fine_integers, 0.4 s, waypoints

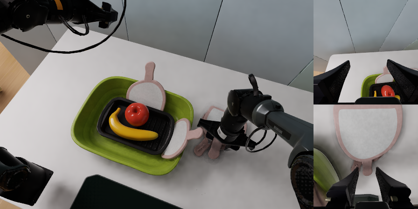R 291 -165 52, -8 2 -100, -10 -99 -1, 46. L 416 253 326, 77 -10 -63, -7 -99 7, 94. Camera 24 -58 700, 44 17 -88, 35 -94 0
29112,-16451,5219,-31235,1586,1224,4619,41576,25302,32581,27514,-520,13033,9385

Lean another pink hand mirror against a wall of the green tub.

28609,-16543,2502,-31306,1539,1442,4640,41574,25309,32559,27521,-519,13026,9370
